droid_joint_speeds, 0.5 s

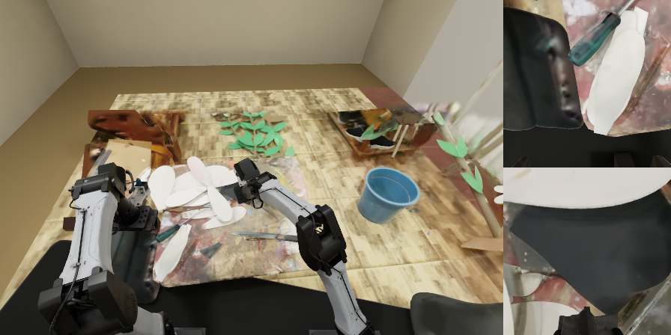R joints 34 133 113 -40 2 8, 481 55 77, 44 26 -86, 44 -90 -4, 30. L joints 21 89 88 -82 3 22, 274 356 192, 12 -1 -99, -2 -100 1, 76. Camera -48 12 838, 66 1 -75, 1 -100 0

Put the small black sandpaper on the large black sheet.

[-0.09, 0.37, 0.56, -0.15, -0.08, -0.14, 0.71, 0.00, 0.00, 0.00, 0.00, 0.00, 0.00, 0.19]
